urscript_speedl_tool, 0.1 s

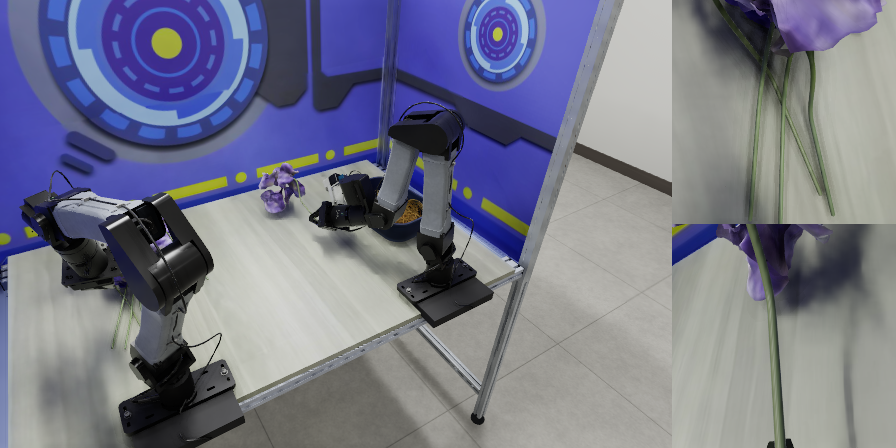R -61 705 1019, -76 41 50, 64 55 53, 1. L -454 626 676, -8 92 40, 96 -3 27, 11. Camera 765, 0 58 82, 100 0 0

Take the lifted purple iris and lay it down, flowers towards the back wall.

speedl(in_tool([-0.023, 0.015, 0.012, -0.03, -0.03, -0.02]), a=5) # right
rq_move(255) # right
speedl(in_tool([0.001, -0.002, -0.004, 0.00, 0.00, 0.00]), a=5) # left
rq_move(226) # left
